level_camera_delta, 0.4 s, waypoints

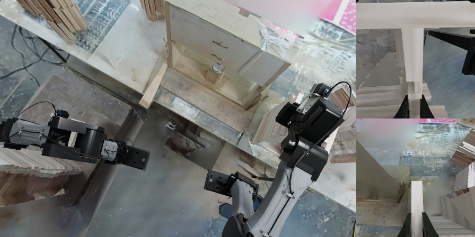R 363 672 185, 34 70 62, 88 1 -48, 14. L -439 888 100, 9 100 -2, 96 -9 -28, 15. Camera 968, 0 98 22, 100 -1 0

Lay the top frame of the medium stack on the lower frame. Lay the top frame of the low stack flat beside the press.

R502468503502500498486 L485467502501500508485
